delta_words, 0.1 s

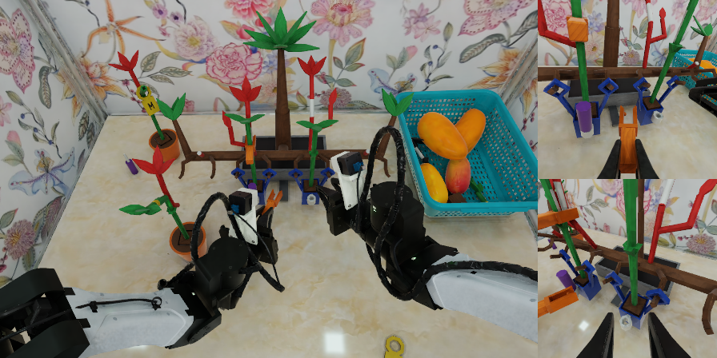R 86 552 381, -46 30 83, 88 3 48, 26. L -37 571 338, 37 19 91, 93 -16 -34, 13. Camera 710, -4 80 59, 100 5 0

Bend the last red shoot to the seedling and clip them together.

R right 28 up 16 away 26 tipnear 15 ccw 6 tipleft 6 open 1 L right 45 up 52 tipaway 9 ccw 13 tipleft 8 close 13
